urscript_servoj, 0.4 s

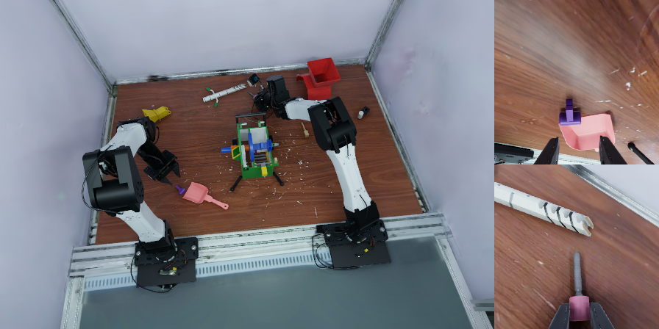R joints 22 141 97 9 -6 -17, 589 -51 17, 72 39 -58, 58 -80 18, 15. L joints 4 97 62 -69 15 -38, 229 280 57, -22 -28 -93, 70 -71 5, 31. Camera -199 45 936, 46 -2 -89, -9 -100 -2
servoj([0.3790, 2.4601, 1.7006, 0.1505, -0.1042, -0.2916]) # right
rq_move(212) # right
servoj([0.0762, 1.6966, 1.0773, -1.2118, 0.2548, -0.6624]) # left
rq_move(166) # left

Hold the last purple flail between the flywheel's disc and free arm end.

rq_move(255) # right
servoj([0.0785, 1.6894, 1.0736, -1.2111, 0.2054, -0.6724]) # left
rq_move(169) # left
